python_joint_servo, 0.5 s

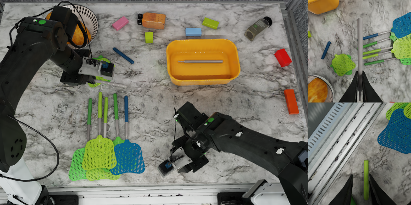R joints 41 88 41 -41 -31 -82, 114 -88 33, -32 40 -86, 82 56 -5, 33. L joints -12 111 96 -72 20 90, 357 166 133, -3 -34 -94, -98 22 -5, 9. Camera 6 -4 850, 36 -2 -93, -2 -100 2
right.servo_j([0.718, 1.528, 0.711, -0.713, -0.542, -1.426])
right.gripper.move(0.033)
left.servo_j([-0.215, 1.944, 1.670, -1.251, 0.346, 1.569])
left.gripper.move(0.009)

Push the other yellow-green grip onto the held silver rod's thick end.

right.servo_j([0.757, 1.590, 0.664, -0.516, -0.523, -1.335])
right.gripper.move(0.034)
left.gripper.move(0.000)
